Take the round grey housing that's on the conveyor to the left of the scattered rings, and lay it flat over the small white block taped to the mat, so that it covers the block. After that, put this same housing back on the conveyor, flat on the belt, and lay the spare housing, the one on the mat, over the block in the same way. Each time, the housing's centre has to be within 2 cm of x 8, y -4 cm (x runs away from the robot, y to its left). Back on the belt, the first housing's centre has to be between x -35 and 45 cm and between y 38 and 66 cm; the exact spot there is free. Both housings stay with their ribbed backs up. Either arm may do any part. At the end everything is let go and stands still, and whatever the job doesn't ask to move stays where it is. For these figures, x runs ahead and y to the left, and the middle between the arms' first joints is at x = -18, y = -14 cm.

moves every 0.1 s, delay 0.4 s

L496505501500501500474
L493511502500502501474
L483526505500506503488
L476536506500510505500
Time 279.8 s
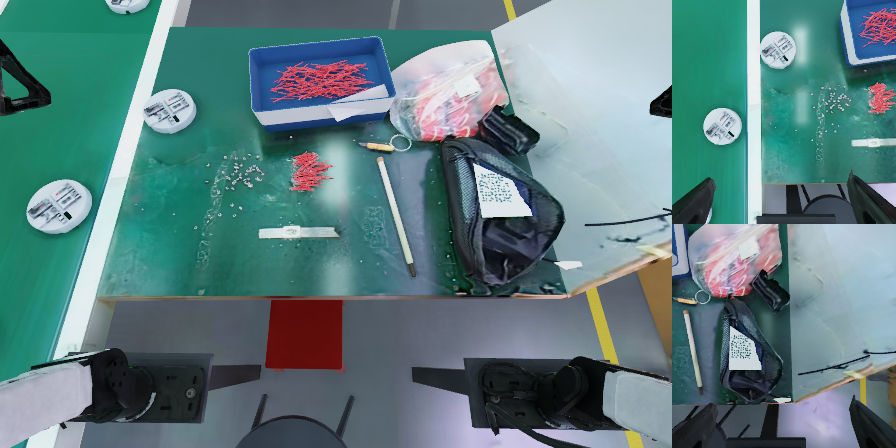C567 R593566304501588548600500499092 L417565305500587549600500499092

L469548506497516507500
L467553506496522509500
L465558508492528510500
L464563510487531510500
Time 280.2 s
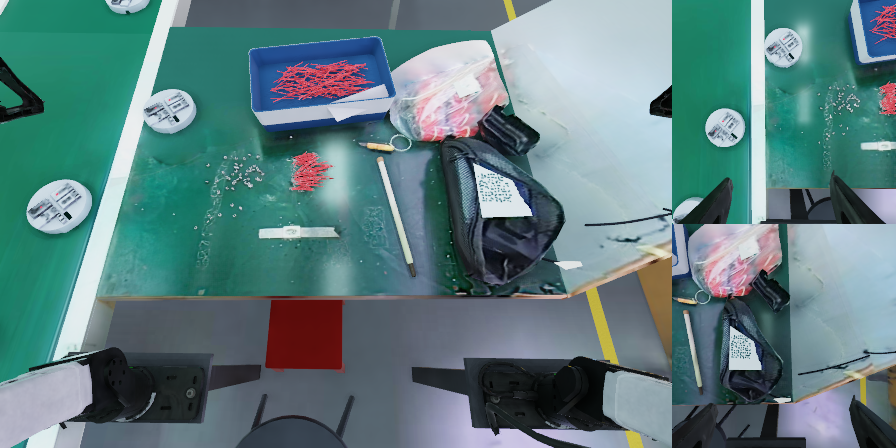C567 R593566304501588548600500499092 L414570307499588548600501499067

L463565511482533509500
L462564510480534509500
L460561510479532508500
L456555513480530508500
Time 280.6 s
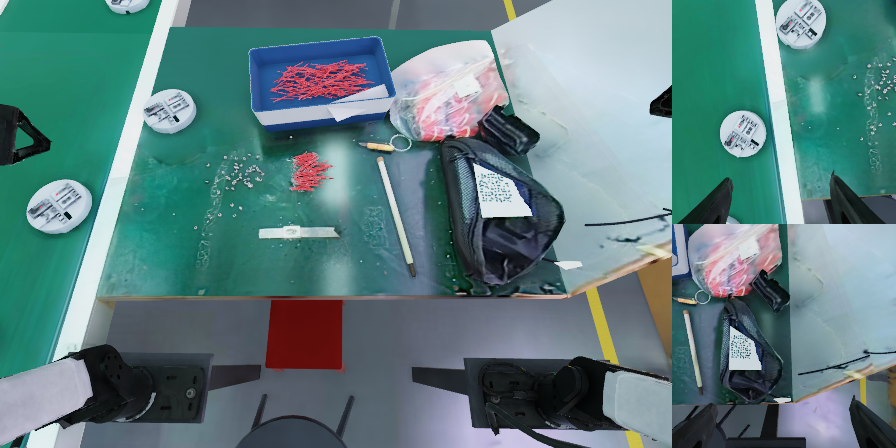C567 R593566304501588548600500499092 L399590309498591541598510483067

L459542513485525507500
L464534510488520505500
L474519507493514504500
L481510507496509503500
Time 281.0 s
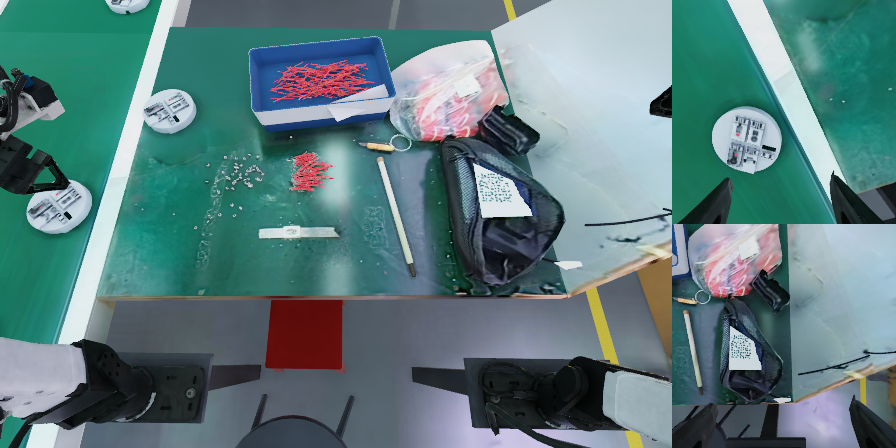C567 R593566304501588548600500499092 L389612311503598518590505456067

L489502505499506502500
L492498505501503501500
L494497503
L494497504
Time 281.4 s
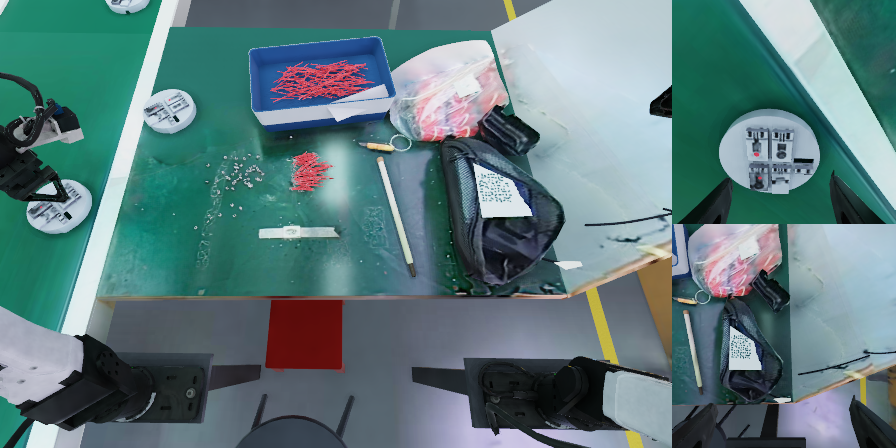C567 R593566304501588548600500499092 L378627314501600500578499438067

L495497504
L495497504
L496499503
L498500501
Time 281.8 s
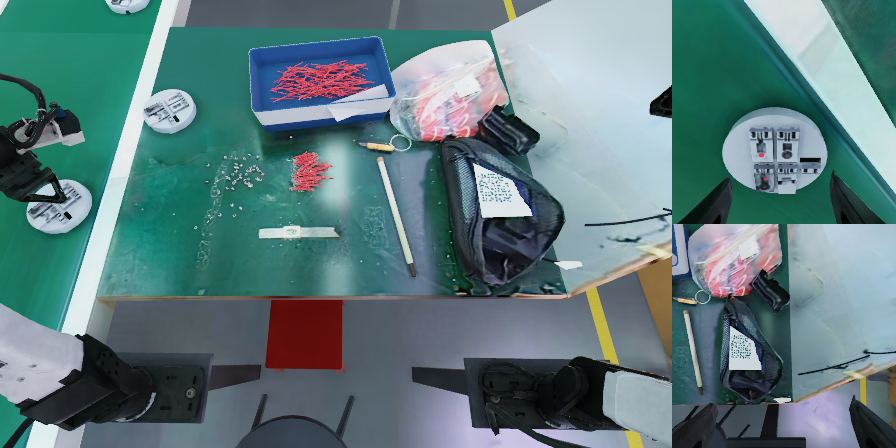C567 R593566304501588548600500499092 L377628314500600499576499435067

hold
hold
hold
L499508499
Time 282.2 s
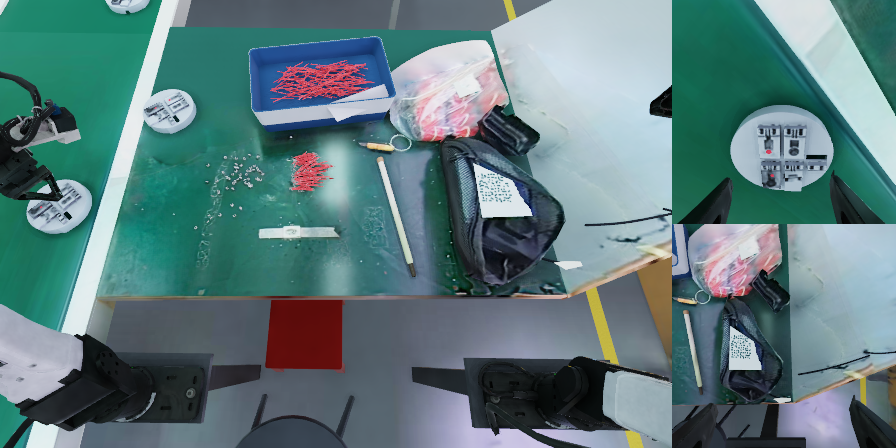C567 R593566304501588548600500499092 L375627315499600500576500435067

L498515498
L499523496
L503529492
L505527492497500498500
L505521492497500498500
